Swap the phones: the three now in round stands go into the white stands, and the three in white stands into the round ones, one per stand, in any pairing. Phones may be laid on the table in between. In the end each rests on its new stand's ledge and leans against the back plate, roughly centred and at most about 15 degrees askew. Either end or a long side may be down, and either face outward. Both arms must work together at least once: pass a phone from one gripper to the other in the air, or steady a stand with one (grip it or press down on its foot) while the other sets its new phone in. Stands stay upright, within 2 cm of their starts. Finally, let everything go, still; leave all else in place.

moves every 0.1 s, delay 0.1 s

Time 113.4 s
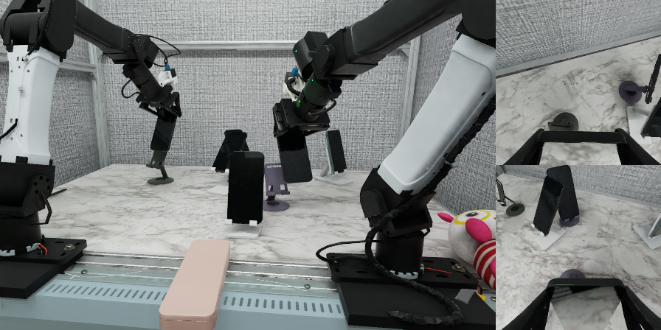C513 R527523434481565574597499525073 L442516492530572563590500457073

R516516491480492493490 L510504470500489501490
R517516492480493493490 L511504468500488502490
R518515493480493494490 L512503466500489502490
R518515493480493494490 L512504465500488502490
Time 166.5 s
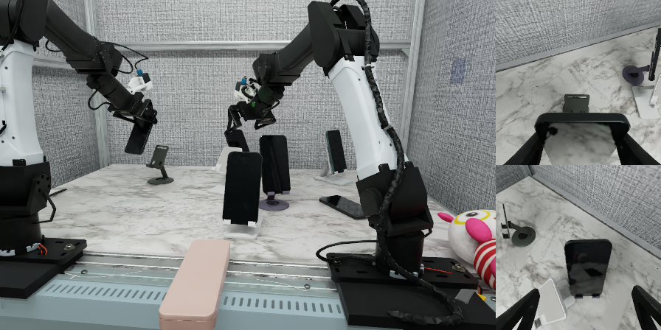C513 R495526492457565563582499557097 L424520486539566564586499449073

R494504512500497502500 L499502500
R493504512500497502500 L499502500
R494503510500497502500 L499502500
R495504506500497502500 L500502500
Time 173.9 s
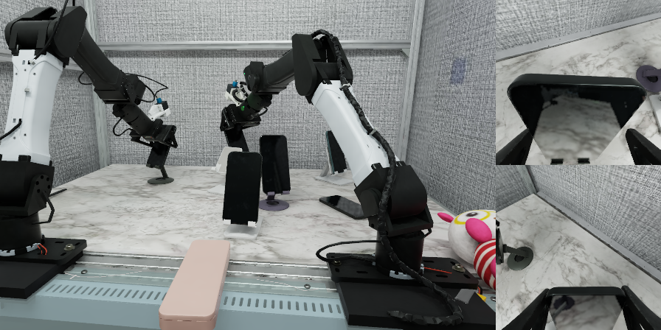C513 R485527506449557564579501561073 L433540498540569560585496448098

R511449498510488508490 L495462494510502499500
R520441499513487509490 L493451487511504498500
R520433492515485509490 L498444486514508497500
R514426483517483510490 L505445488516511496500
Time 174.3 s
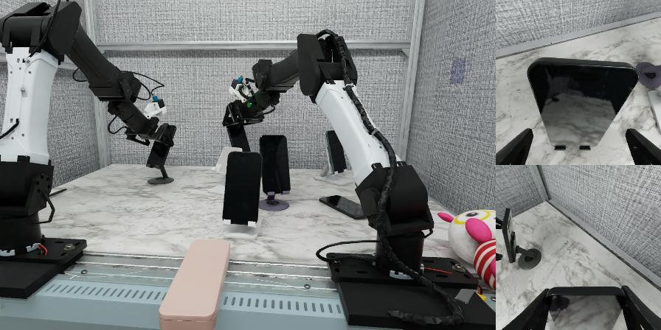C513 R491519507437549561572505570073 L430533494541567562585497447098

R505425468518481510490 L515456486515516495500
R498433457517479510490 L523466484514519494500
R496451460513482508490 L522471487513517494500
R495463458511482507490 L524469486514517494500
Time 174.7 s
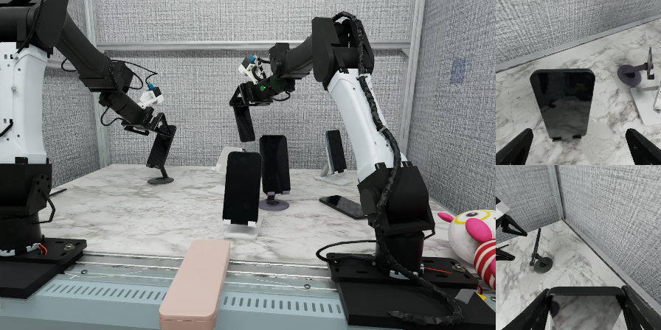C513 R491503499425535556560502580073 L433531489550564559578495438098

R497473456509483507490 L526465486516518493500
R500478452508483506490 L528462486517519493500
R499478449508484507490 L529462485517520492500
R498478447509484507490 L531463484517520492500
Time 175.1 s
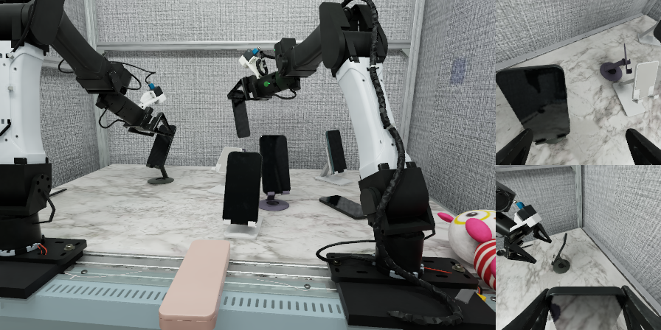C513 R490501488415528545548503588073 L437529484561559554570493429098

R497481445508484507490 L533466482517521492500
R496487445507484507490 L534466481516521491500
R495494446506484507490 L533466481516521491500
R494500445504484507490 L532466480516521491500
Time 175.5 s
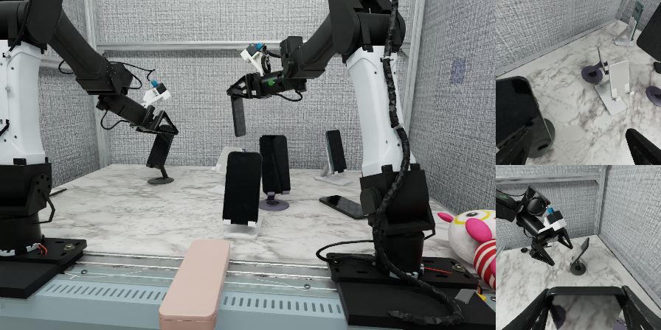C513 R488499474408520534535500594073 L445527478572553545558491419098

R495499459503488505490 L526468485515517492500
R494501459502488505490 L528468482515518491500
R493504456502487506490 L530468479515520490500
R493507456500488505490 L529469479514519491500
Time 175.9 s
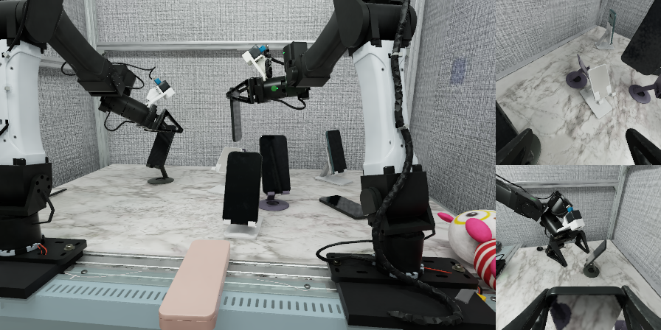C513 R487501463404514525525499597073 L451525473580547537546491412098

R493509459499488504490 L533468475514522489500
R494508463499490504490 L535468472514524488500
R497505471499493503490 L539469468514526486500
R498502479498495502490 L540472466513527486500
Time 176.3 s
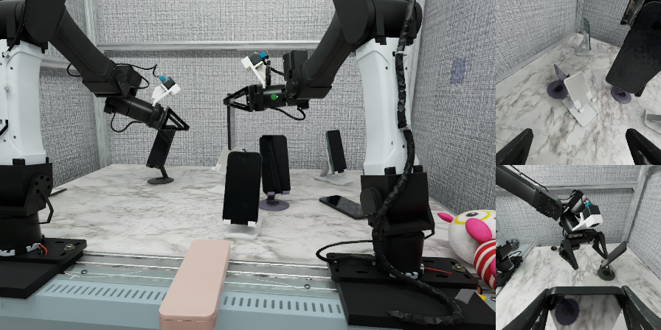C513 R485505454402510515515501599073 L459522466589539523529491405098

R499498487499497501490 L537475468511526486500
R500498489 L533478471510523487500
R501500490 L527481477508520488500
R501501490497499499490 L523483482508517490500
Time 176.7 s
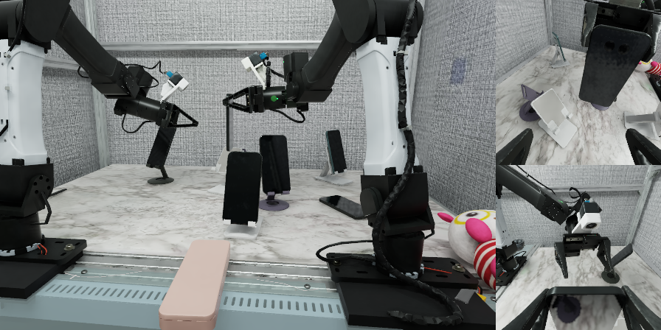C513 R485504453401509513513500599073 L469519457595530506509492401098

R501502492497500499490 L519484485507515491500
R500503494497500499490 L517483487508513491500
R500506497496500499490 L515481489508512491500
R500506500497500499490 L514480492508511492500
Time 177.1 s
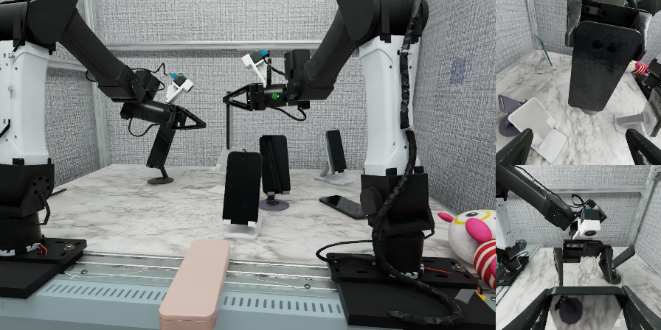C513 R485503450401509513513500599073 L472519453597526497500491400098

R500505501 L513481493508510492500
R500503501 L513482494508509493500
R500502501 L513482493507509493500
L512482494507509493500
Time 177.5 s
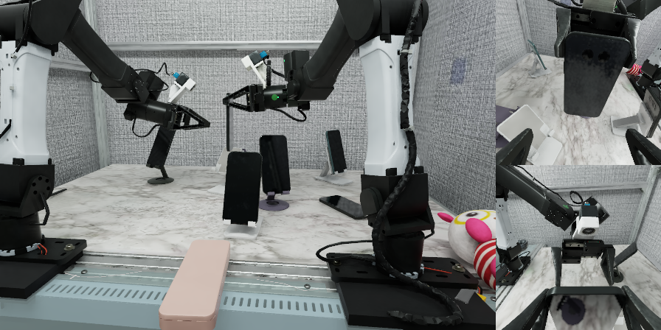C513 R485504450401510513513502599073 L475519451597524493495491401098

L510483496508508493500
L508483497508507494500
L506483498508506494500
L506483498507505494500
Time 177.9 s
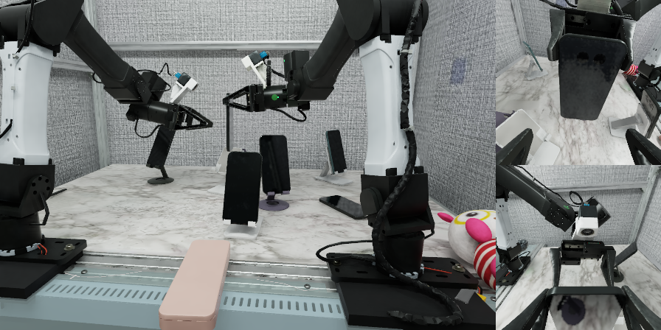C513 R485504450401510513513502599073 L476518451597523491492492401098

L506484498506505494500
L506484498506505495500
L505486498506504495500
L503490499504503497500
